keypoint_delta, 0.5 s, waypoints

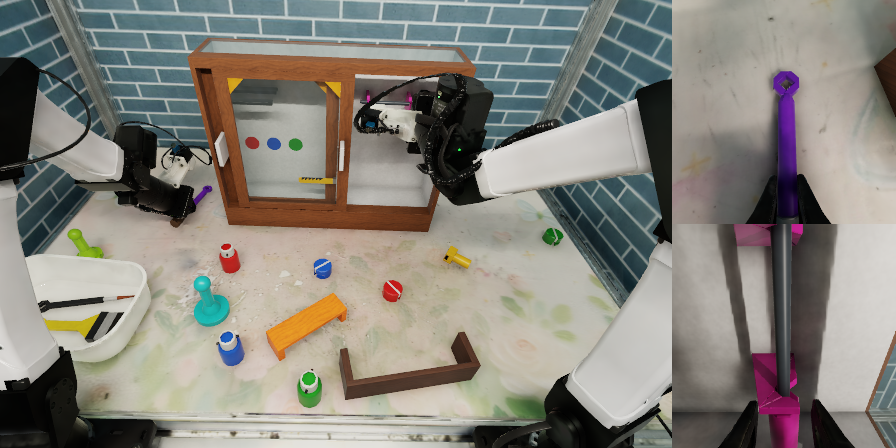R 165 259 605, 1 2 100, 0 -100 2, 38. L -318 508 596, 15 79 60, 97 0 -23, 16. Camera 522, 2 68 74, 100 -3 0

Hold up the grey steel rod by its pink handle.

R500500500499490500499511499 L501499499498498504507498503
